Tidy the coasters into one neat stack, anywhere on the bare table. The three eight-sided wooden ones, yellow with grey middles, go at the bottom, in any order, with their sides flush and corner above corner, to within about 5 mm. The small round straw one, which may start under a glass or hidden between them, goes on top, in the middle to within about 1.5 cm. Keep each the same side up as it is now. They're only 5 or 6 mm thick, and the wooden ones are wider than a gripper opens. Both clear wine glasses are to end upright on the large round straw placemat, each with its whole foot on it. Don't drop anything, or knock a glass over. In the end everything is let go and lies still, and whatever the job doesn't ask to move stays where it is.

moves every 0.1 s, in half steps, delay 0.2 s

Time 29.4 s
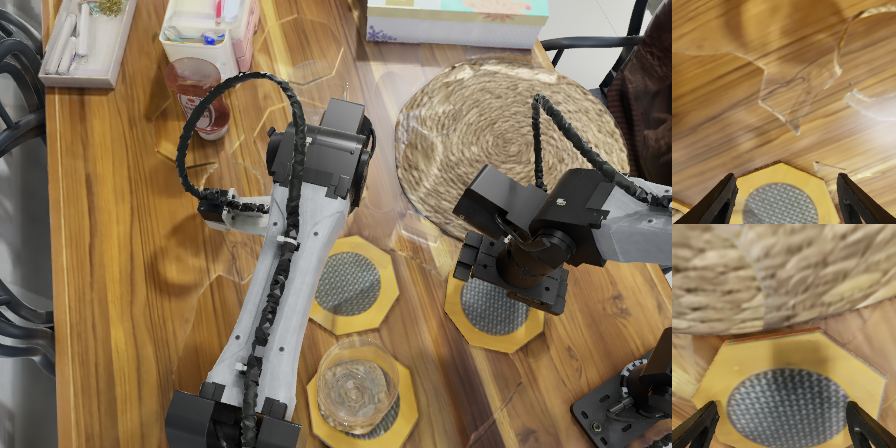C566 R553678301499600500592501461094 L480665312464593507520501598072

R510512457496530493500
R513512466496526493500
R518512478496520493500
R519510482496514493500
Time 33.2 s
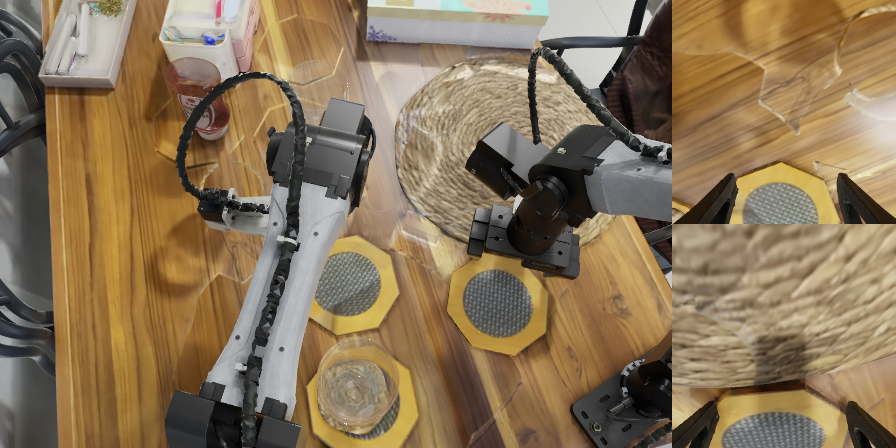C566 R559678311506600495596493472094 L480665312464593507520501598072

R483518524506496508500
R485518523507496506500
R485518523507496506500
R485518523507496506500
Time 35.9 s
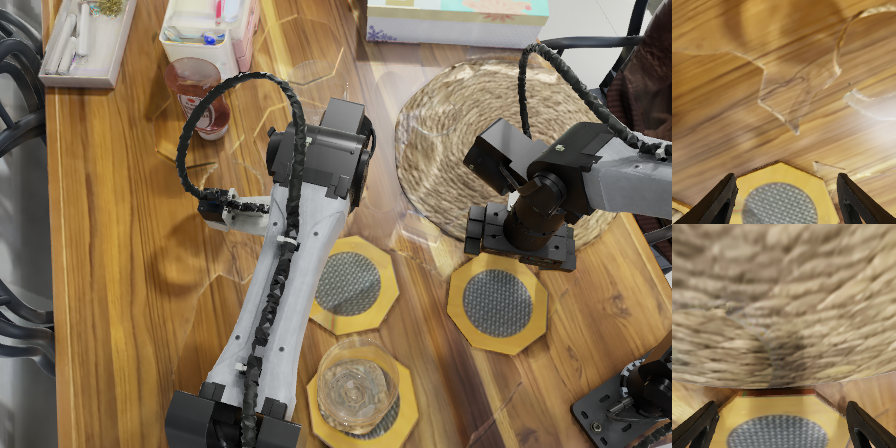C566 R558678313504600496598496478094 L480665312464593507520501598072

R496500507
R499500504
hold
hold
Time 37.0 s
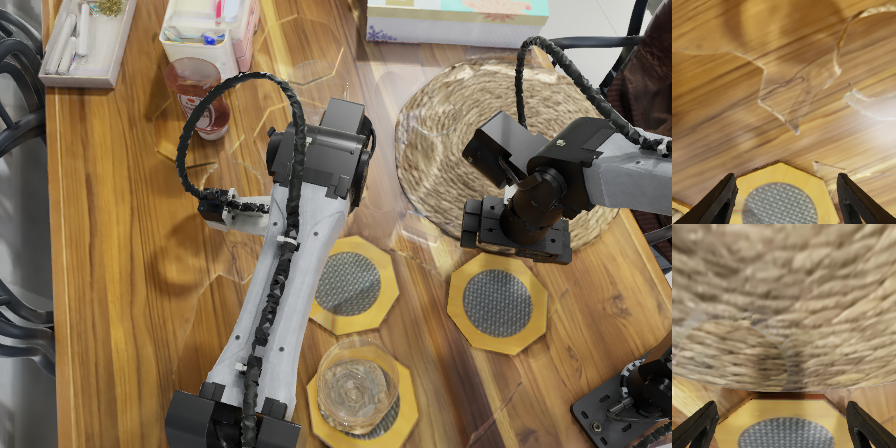C566 R556677315501600499598498480094 L480665312464593507520501598072

R504522486
R504520486
R503516488
R503512490
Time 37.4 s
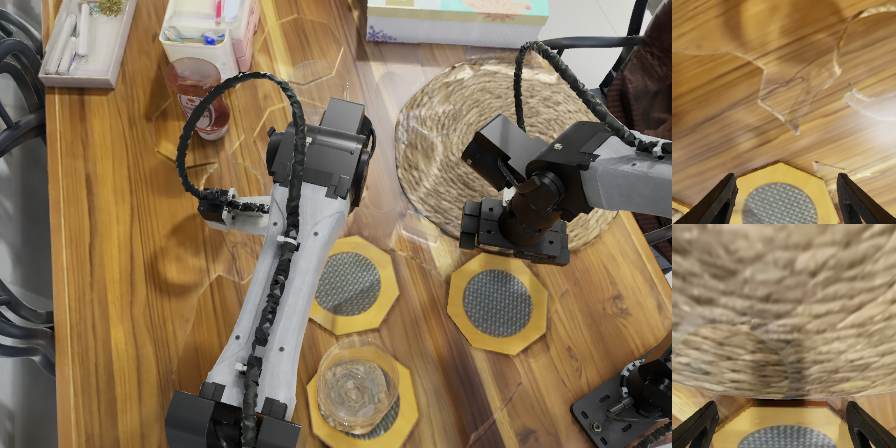C566 R556679315501600499598499480094 L480665312464593507520501598072

R503510490
R504510486
R504508485
R506508479497504497500
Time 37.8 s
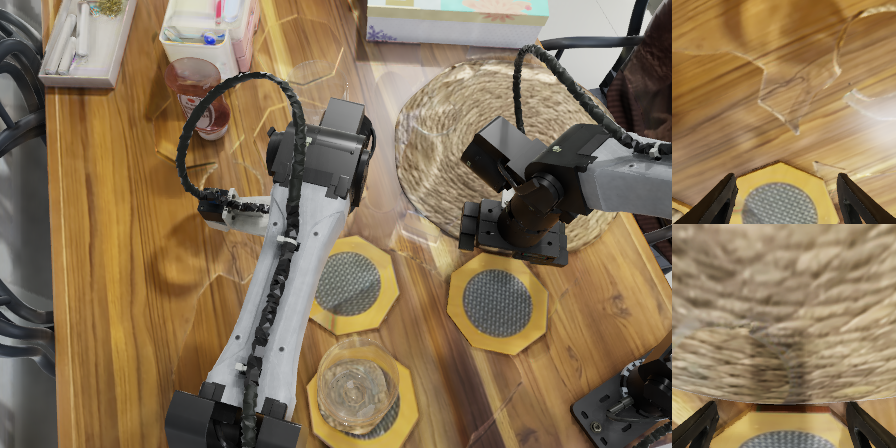C566 R556680315501600500598499480094 L480665312464593507520501598072

R505506474497504497500
R503504466497510497500
R503502457498514499500
R504502449498518499500
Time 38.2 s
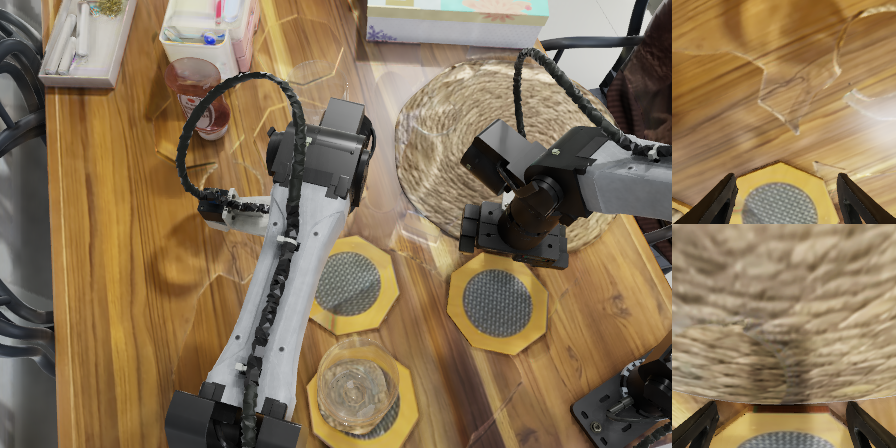C566 R556680314501600499598499479094 L480665312464593507520501598072

R504502447497522497500
R501502451497526497500
R501502451496528499500
R504502449496528499500
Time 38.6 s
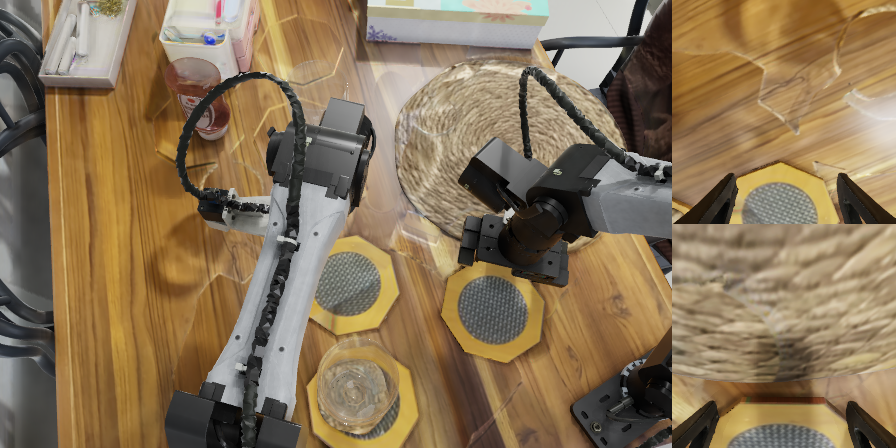C566 R556680309501600499596499473094 L480665312464593507520501598072

R504502449496528499500
R504502449497528497500
R504502449497528497500
R503502451497528497500
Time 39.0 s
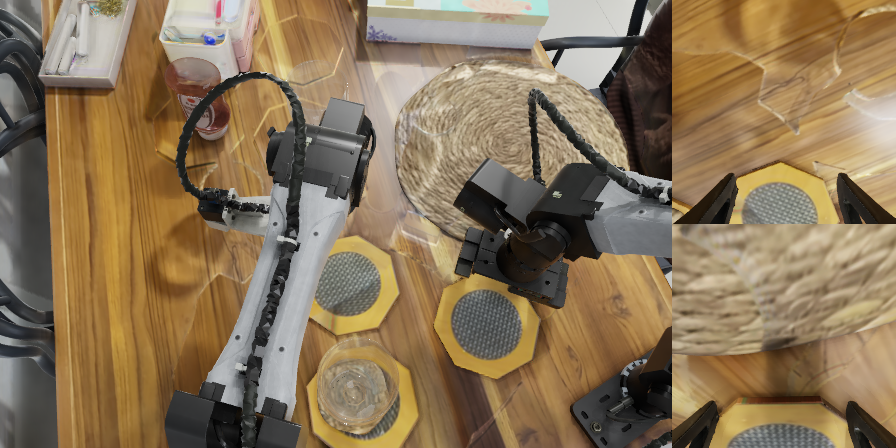C566 R554680303501600499593499463094 L480665312464593507520501598072

R503502451497528497500
R502502453497528497500
R504502454497528497500
R506502462497524497500
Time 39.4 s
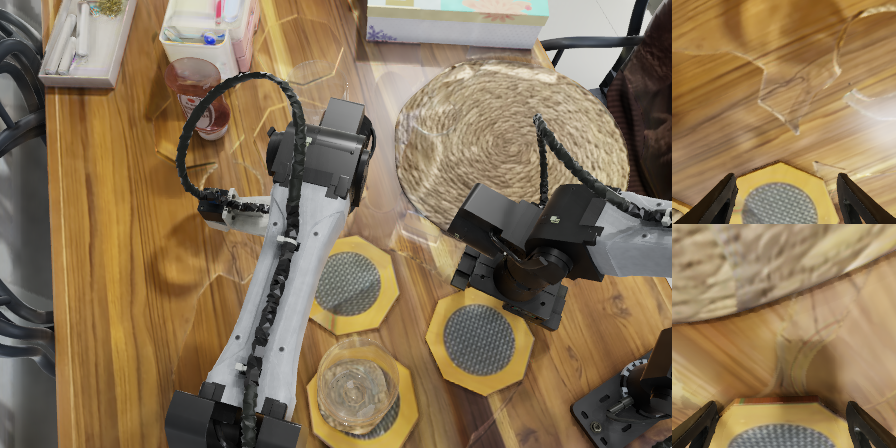C566 R552680297500600499588499453094 L480665312464593507520501598072

R508502469497520497500
R510502478497514497500
R514502481497510497500
R512502485499506498500
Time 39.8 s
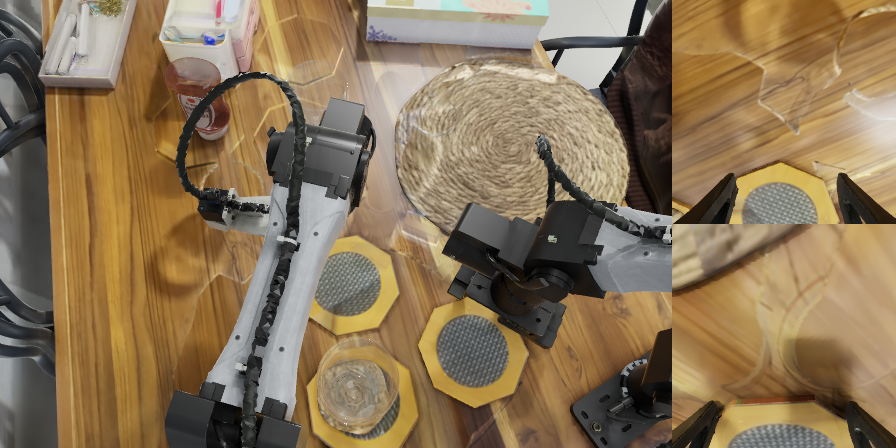C566 R551680294500600499584499446094 L480665312464593507520501598072

R512502485
R512502485
R512502487
R511502489
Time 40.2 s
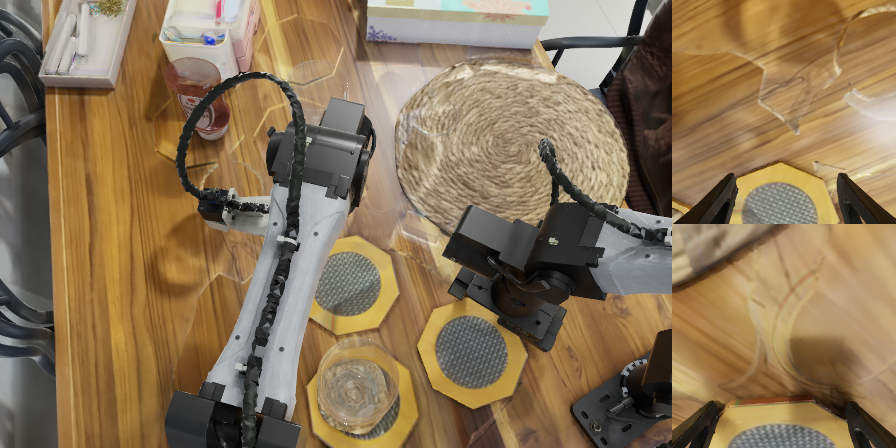C566 R551680293500600499582499443094 L480665312464593507520501598072

R510502492
R508502494
R507502496
R507502496
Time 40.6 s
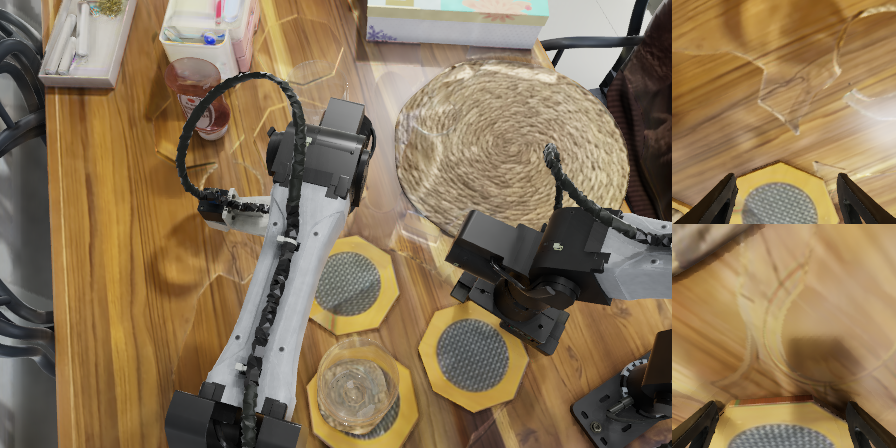C566 R552680292500600499582500443094 L480665312464593507520501598072

R507500498
R505500497
hold
hold
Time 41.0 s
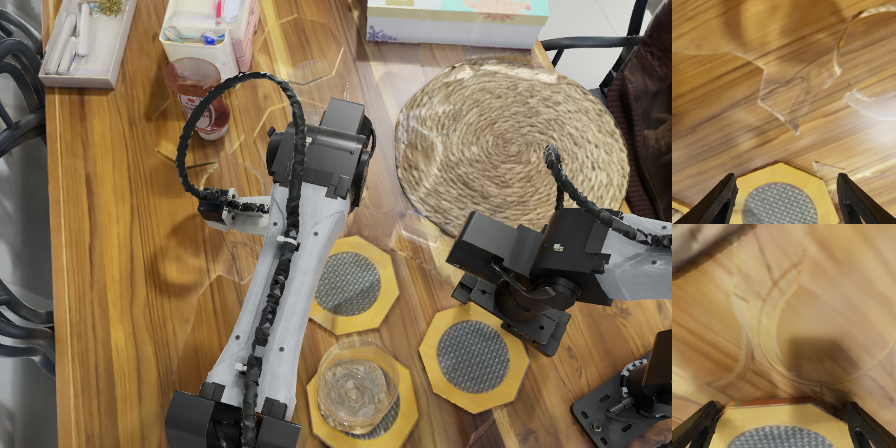C566 R552680292501600499582499443094 L480665312464593507520501598072

hold
R504498501
R507496506
R511478513
R515460521
R512430526
R499404533503494505500
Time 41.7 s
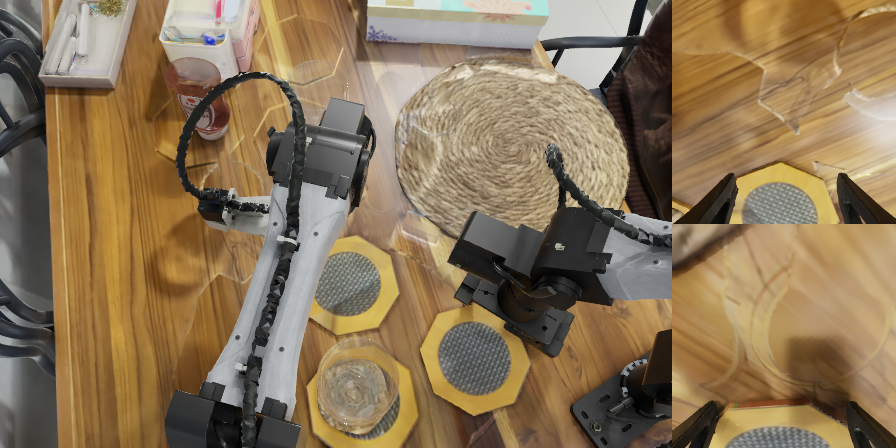C566 R554679291503600497582496442094 L480665312464593507520501598072

R472404550514474516500
R455418565523454523500
R440440577534438528500 L496496493499508498500
R426450588542428530500 L490492485499516498500
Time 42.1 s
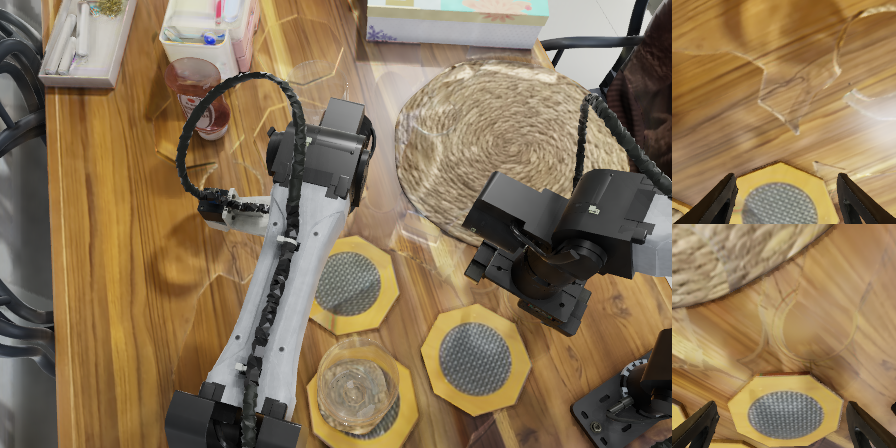C566 R553667296499600500584501446094 L480665312464593507520501598072

R411450600553424533500 L476478466500536494500
R397444611561422535500 L464460463506554487500
R392440616569424535500 L453448458509570484507
R388434621573426535500 L451446468513580483507
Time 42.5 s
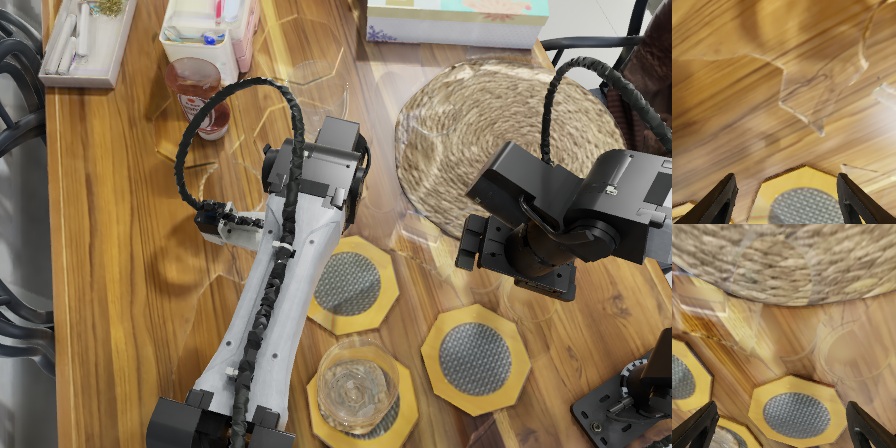C566 R547663304487599509596514476094 L477666304464593503530508595072

R386432622578428532500 L455456467512588487508
R387432625581430528500 L458464464509592490505
R387432625586434526500 L459468460510594492507
R390428623589436524500 L458464457510596494505
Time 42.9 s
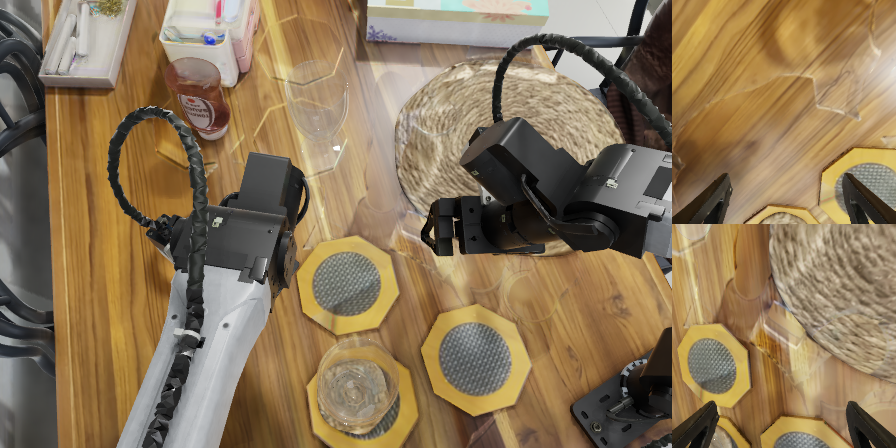C566 R536659316469591526595528517094 L468658292474595515560504580081

R393426618591442523500 L460462458513594497506
R396424617592446521500 L461462460515592500500
R405422605586454519500 L470470467514584502505
R414422595580462518500 L476474475514574504500
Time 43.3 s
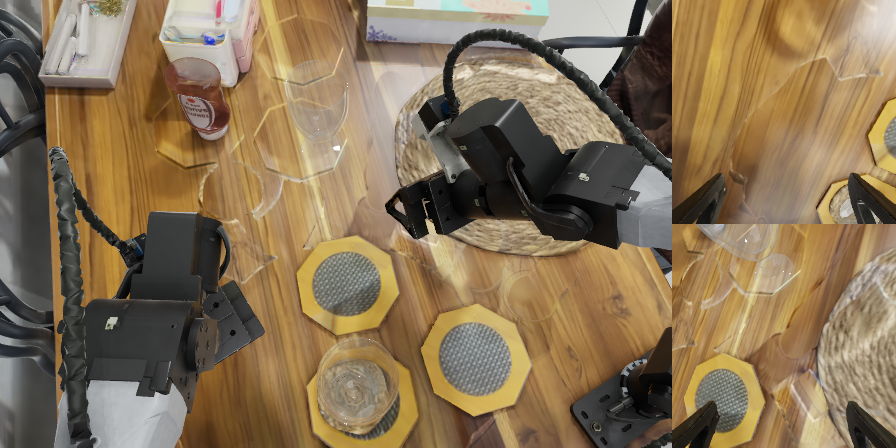C566 R524656330453578541582522553094 L459652280485596525587501549089

R432424575566472518500 L486484490512558503500
R446428562553480519500 L494490498510544501500
R462436548539488517500 L499494510508530500500
R471444540529492516500 L502496515509518498500
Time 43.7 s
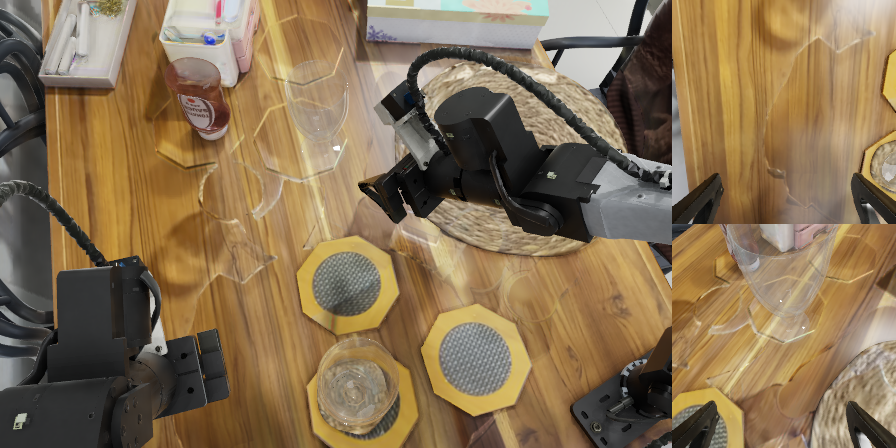C566 R515653339443565550570506572094 L453648272493595531598501520093

R476452533522496516500 L504496518509510498500
R479456532519498515500 L502496517507506498500
R479456530519500515500 L502494517507504498500
R479460530517500515500 L502494517507504498500
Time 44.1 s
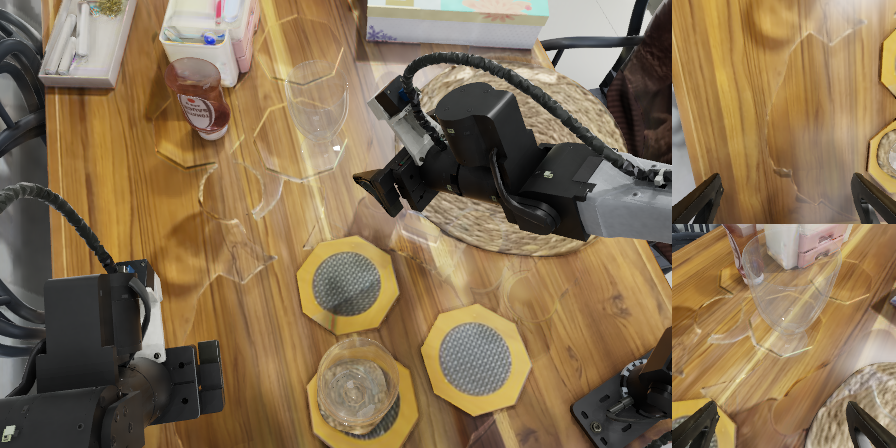C566 R513651342440560553567501574094 L453648272495595532599501512093

R482460526515500514500 L500494515507502498500
R484462522513500514500 L499496512506502500500
R486466515511500511500 L500496508
R487472509508498510500 L501498504
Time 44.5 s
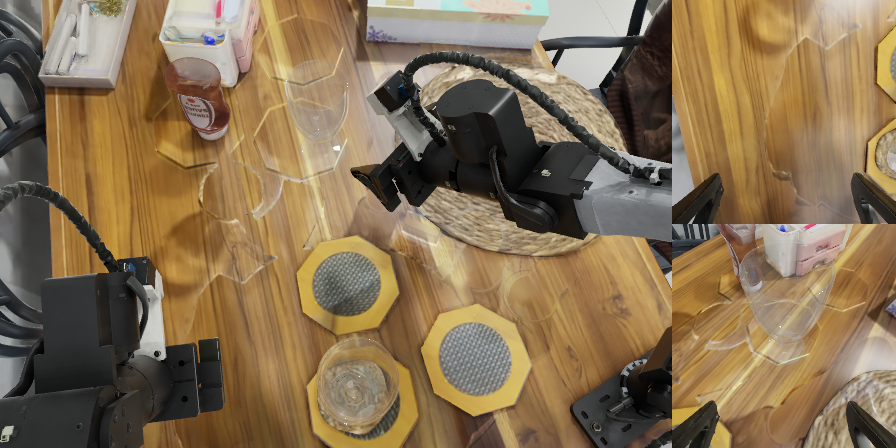C566 R512650344439557555567500574094 L454648273496594534599500510093

R490480506505498505500
R493488502
R498496501
R501504498
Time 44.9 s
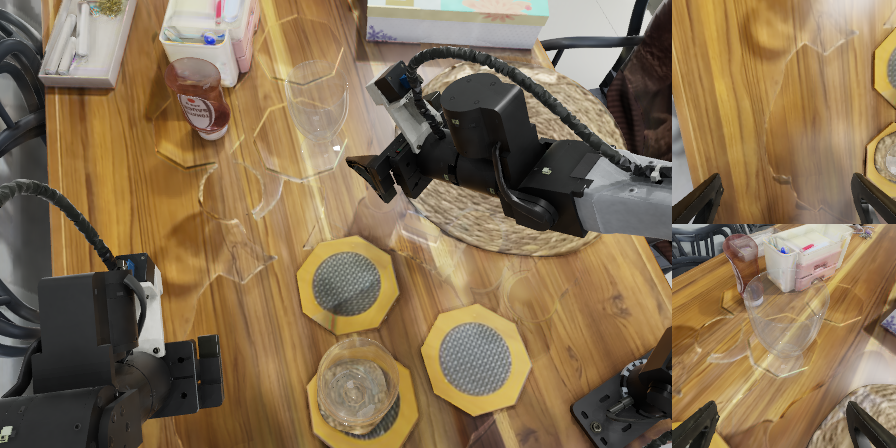C566 R510646345436552557566500575094 L453648274496593535600500510093

R502506499
R502508499
R502506499
R502506499
R502506499
R502506499
R502504499
R502504499
R495508505
R486512513
R466520534
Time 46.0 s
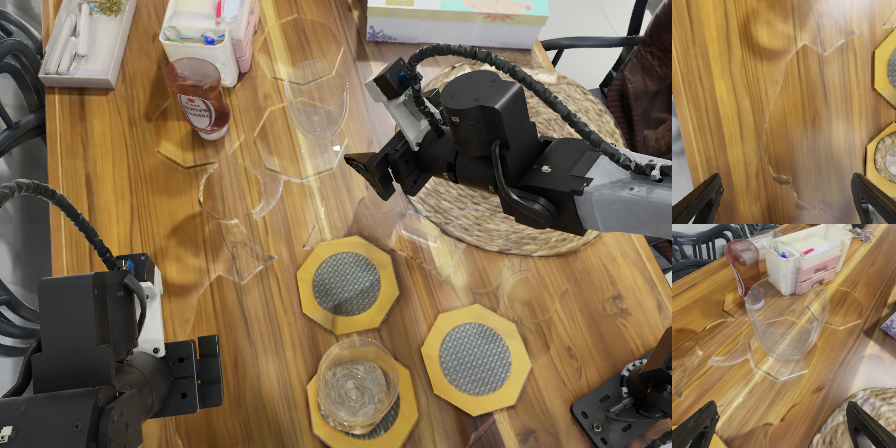C566 R510646346436552557566500575094 L453648274496593536600500510093

R446520552
R436516561
R433508563505500505500
R440498554506500508500
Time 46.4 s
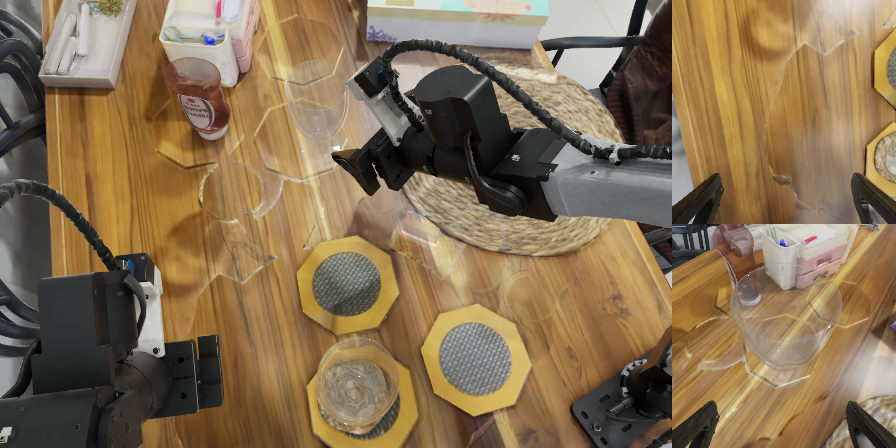C566 R505652351438555555566500575094 L453648274496593536600500510093

R446492547506500508500
R456492538504500507500
R462492531505500505500
R473494522
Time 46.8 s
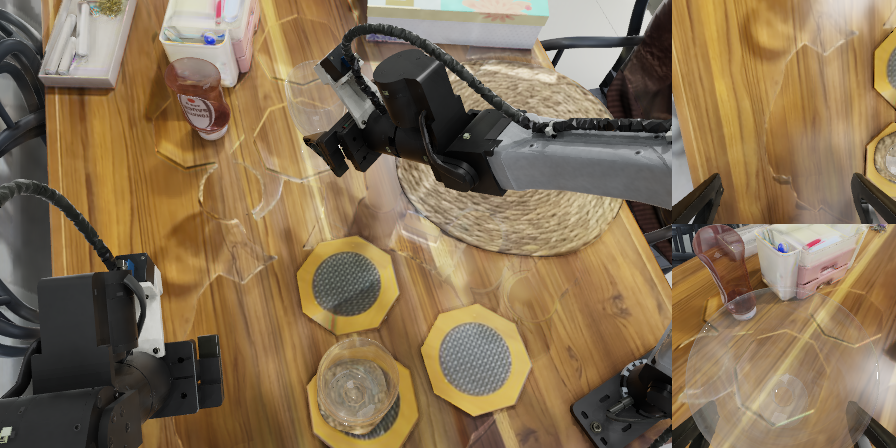C566 R495655359437555555566500575094 L453648274496593536600500510093

R482494514
R490494508
R492492506
R495494505501500502495
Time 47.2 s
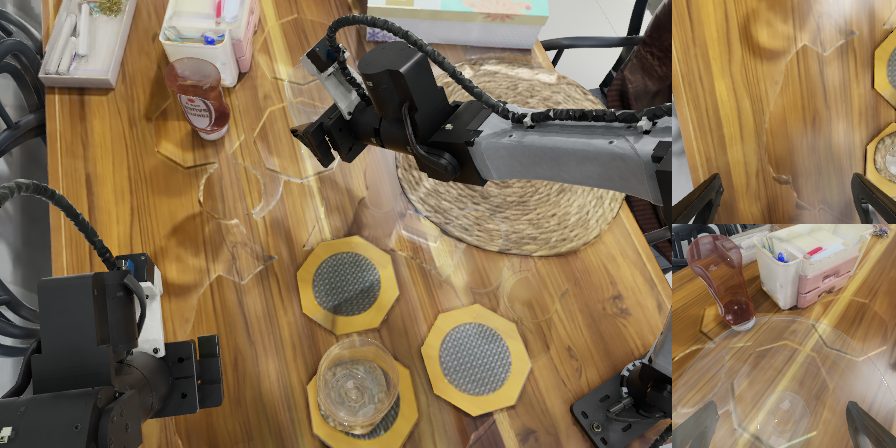C566 R492655362437554556566500575094 L453648274496593536600500510093

R495494505501500502495
R495496503501500502490
R495496503501500502490
R495498503501500502490
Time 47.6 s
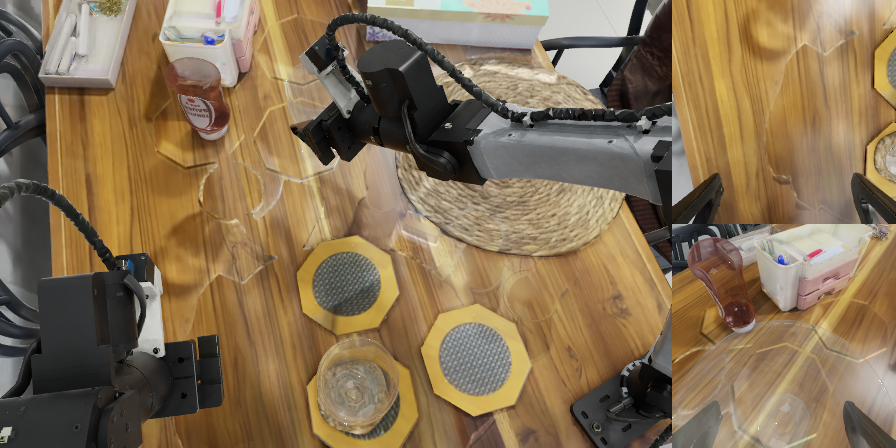C566 R492655362437554556566500575088 L453648274496593536600500510093

R496498501501500502490
R496496501501500502495
R498496501501500502495
R498484501501500502495
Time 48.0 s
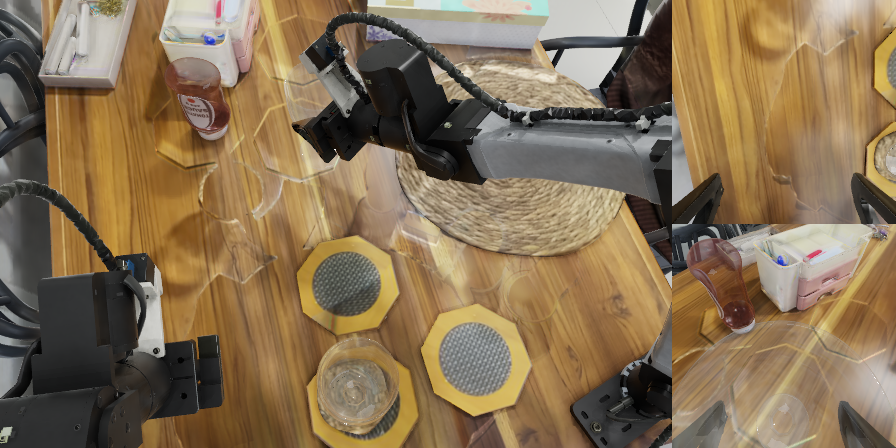C566 R491655362437553556566500575082 L453648274496593536600500510093

R498472501501500502505
R498448501
R498424501
R498418501
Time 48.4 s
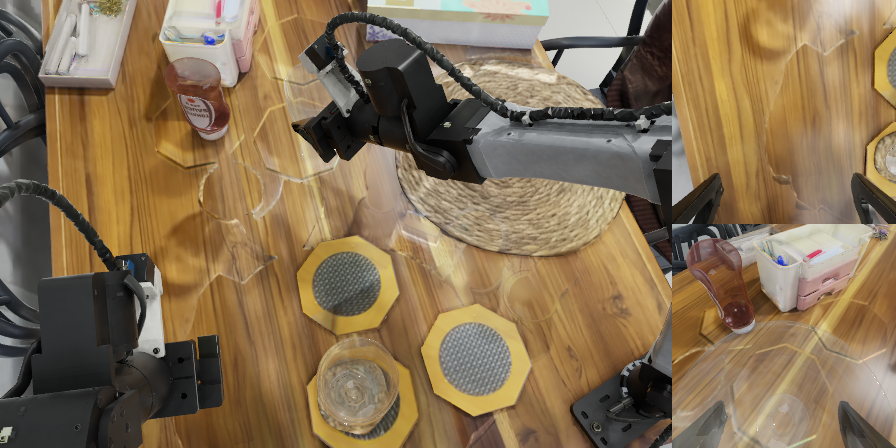C566 R491655363437554556566500575082 L453648274496593536600500510093

R498412501506500508500
R496416501508500510500
R496418501509500513500
R495416505513500514500
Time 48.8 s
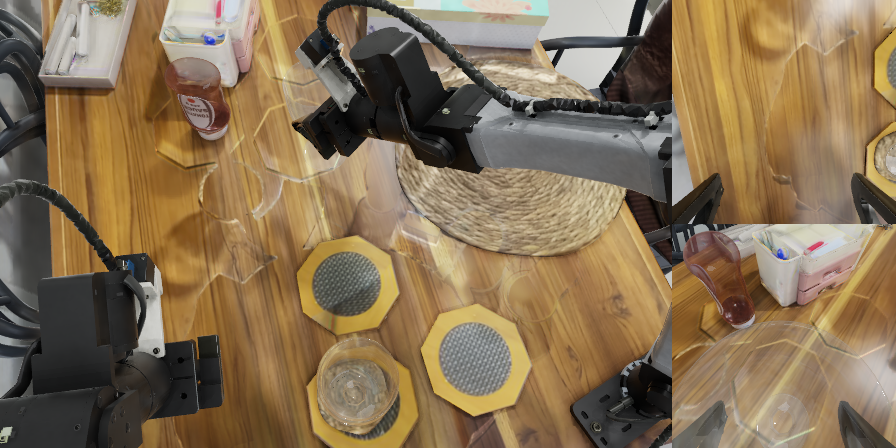C566 R492654362440559553566500575082 L453648274496593536600500510093

R493414504514500516500
R493414504514500516500
R493414504514500516500
R493416504512500516500
R492426506513500514500
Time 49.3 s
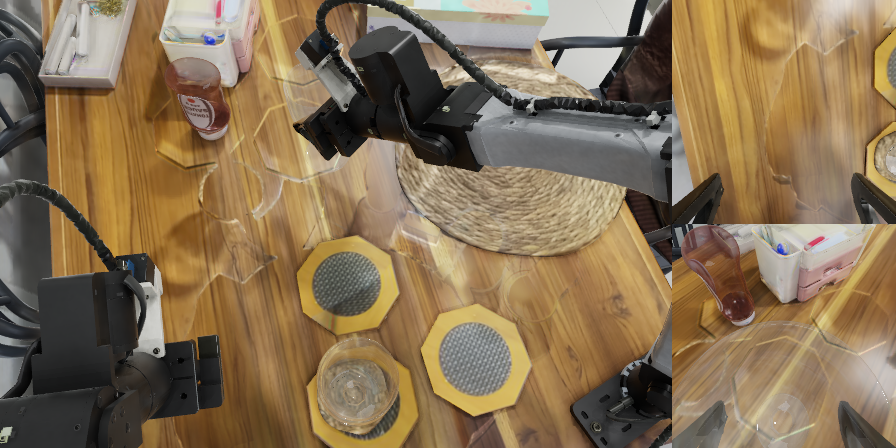C566 R492654362440560553566500575082 L453648274496593535600500510093

R495448505509500511500
R497482503
R499508502
R500516500
